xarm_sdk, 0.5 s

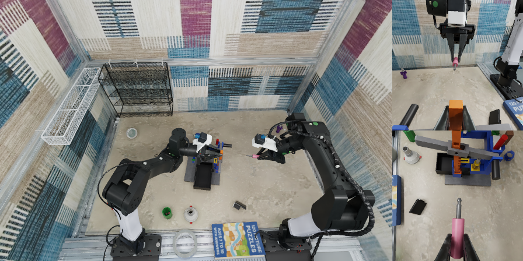R 280 -217 227, 12 61 -78, 98 -17 1, 13. L 300 -49 231, -15 -99 -3, -99 15 0, 14. Camera -112 48 915, 62 0 -79, -3 -100 -2
right.set_servo_cartesian([280.2, -216.5, 227.0, 179.2, -38.8, 80.4])
right.set_gripper_position(122)
left.set_servo_cartesian([300.1, -48.6, 230.7, 175.2, -88.1, -93.7])
left.set_gripper_position(130)

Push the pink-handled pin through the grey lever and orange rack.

right.set_servo_cartesian([280.1, -216.5, 226.9, 179.2, -38.7, 80.4])
right.set_gripper_position(0)
left.set_servo_cartesian([298.9, -48.7, 219.8, 176.9, -88.1, -95.3])
left.set_gripper_position(0)
